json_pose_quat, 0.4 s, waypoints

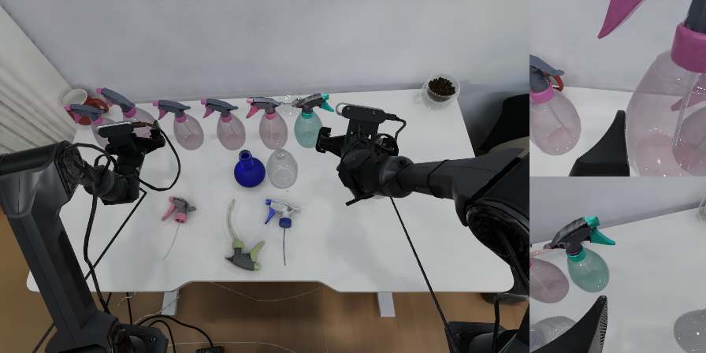R 424 -133 216, 75 -11 -65, -22 -97 -9, 99. L 525 390 163, 95 8 -29, 10 -99 4, 75. Camera 2 -1 850, 47 9 -88, 0 -100 -10
{"right": {"position": [0.424, -0.133, 0.216], "rotation": [0.005, 0.900, -0.119, 0.419], "gripper": 0.099}, "left": {"position": [0.525, 0.390, 0.163], "rotation": [0.015, -0.801, -0.051, -0.597], "gripper": 0.075}}

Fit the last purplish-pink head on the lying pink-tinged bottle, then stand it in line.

{"right": {"position": [0.403, -0.151, 0.219], "rotation": [0.059, 0.868, -0.178, 0.460], "gripper": 0.100}, "left": {"position": [0.550, 0.422, 0.109], "rotation": [0.025, -0.815, -0.055, -0.576], "gripper": 0.036}}
